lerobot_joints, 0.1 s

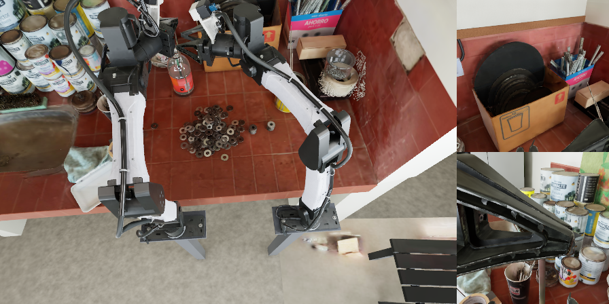R joints 31 106 111 -9 -42 -4, 396 139 439, 28 96 -4, 96 -28 2, 43. L joints 2 81 99 -25 34 5, 409 157 487, 85 -51 -9, -52 -86 -3, 2. Camera -198 44 902, 47 -1 -88, -5 -100 -2
{"right_j1.pos": 30.6, "right_j2.pos": 106.0, "right_j3.pos": 110.7, "right_j4.pos": -9.1, "right_j5.pos": -42.1, "right_j6.pos": -3.9, "right_grip.pos": 47, "left_j1.pos": 2.2, "left_j2.pos": 80.8, "left_j3.pos": 98.8, "left_j4.pos": -25.0, "left_j5.pos": 33.7, "left_j6.pos": 5.4, "left_grip.pos": 2}

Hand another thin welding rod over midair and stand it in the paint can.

{"right_j1.pos": 31.2, "right_j2.pos": 106.8, "right_j3.pos": 111.4, "right_j4.pos": -9.2, "right_j5.pos": -40.7, "right_j6.pos": -2.8, "right_grip.pos": 48, "left_j1.pos": 0.5, "left_j2.pos": 78.7, "left_j3.pos": 96.0, "left_j4.pos": -24.8, "left_j5.pos": 32.2, "left_j6.pos": 3.7, "left_grip.pos": 0}
